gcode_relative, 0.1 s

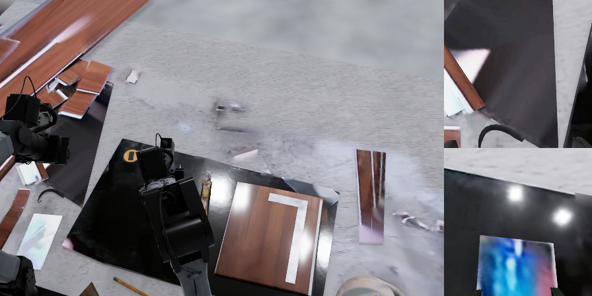R 413 28 33, 67 16 -72, 23 -97 0, 46. L 327 312 139, 44 13 -89, 25 -97 -1, 82. Camera -194 -309 1035, 59 18 -79, 29 -96 0

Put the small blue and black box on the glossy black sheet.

T1 G91 G1 X-0.4 Y-0.1 Z0.1 A0.0 B0.0 C0.0 S39.8
T2 G91 G1 X0.0 Y0.0 Z0.0 A0.0 B0.0 C0.0 S82.1
